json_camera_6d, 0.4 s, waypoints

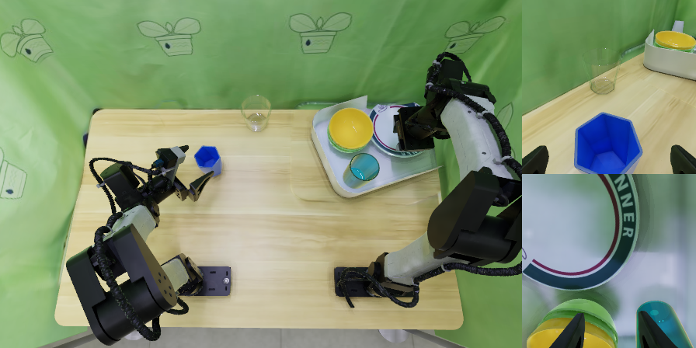R 353 -88 779, -1 19 98, 8 98 -19, 42. L -161 -31 765, 70 -58 42, 70 68 -24, 94. Camera 830, -1 -31 -95
{"right": {"position": [0.353, -0.088, 0.779], "rotation": [0.997, -0.075, 0.030, 0.079, 0.978, -0.190], "gripper": 0.042}, "left": {"position": [-0.161, -0.031, 0.765], "rotation": [0.144, -0.459, -0.877, 0.696, 0.677, -0.240], "gripper": 0.094}}

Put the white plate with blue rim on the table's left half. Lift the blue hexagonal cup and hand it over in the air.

{"right": {"position": [0.406, -0.069, 0.822], "rotation": [0.998, -0.060, 0.016, 0.062, 0.972, -0.226], "gripper": 0.041}, "left": {"position": [-0.151, -0.022, 0.827], "rotation": [0.205, -0.511, -0.835, 0.700, 0.673, -0.240], "gripper": 0.094}}
